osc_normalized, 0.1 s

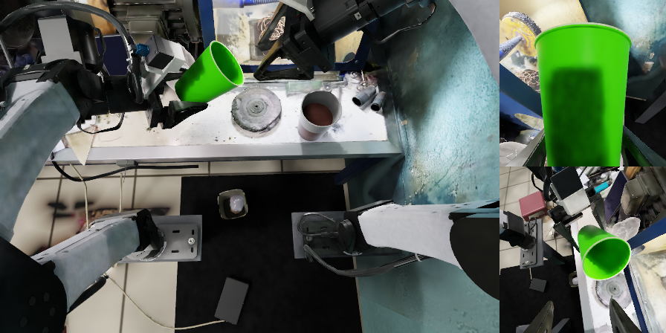R 237 -25 667, 1 72 -70, 98 -15 -14, 51. L 260 93 558, 30 -87 -40, -95 -30 -7, 66. Camera -8 1 975, 28 -1 -96, -3 -100 0

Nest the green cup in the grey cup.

[-0.001, 0.003, -0.002, 0.003, -0.003, -0.001, 0.03, 0.001, 0.002, 0.000, 0.002, 0.005, 0.005, -0.32]
